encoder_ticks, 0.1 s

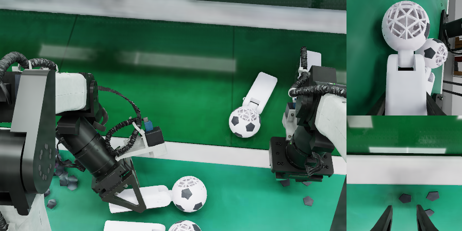R joints -4 98 59 -52 0 -5, 279 -196 30, -1 0 -100, 2 -100 0, 33. L joints 4 112 60 -74 39 76, 201 81 40, -43 -66 -62, -67 -23 70, 44. Camera -20 -5 709, 52 5 -85, 10 -100 0
2003,3161,2714,1460,2046,1988,33,2088,3326,2727,1206,2495,2911,44

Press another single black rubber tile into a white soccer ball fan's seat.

2004,3161,2711,1461,2046,1989,33,2087,3326,2729,1213,2489,2902,0
